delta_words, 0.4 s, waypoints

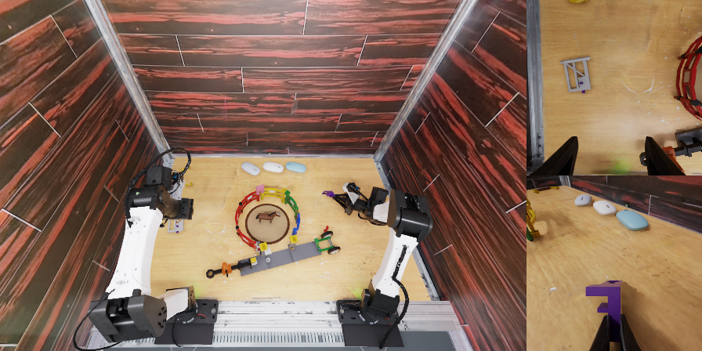R 348 888 572, -73 32 60, 63 -1 78, 12. L -279 676 379, 0 93 38, 100 0 -1, 59. Camera 911, 0 78 62, 100 0 0

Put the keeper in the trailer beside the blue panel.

R down 2 near 1 tipnear 1 open 12 L right 0 open 1
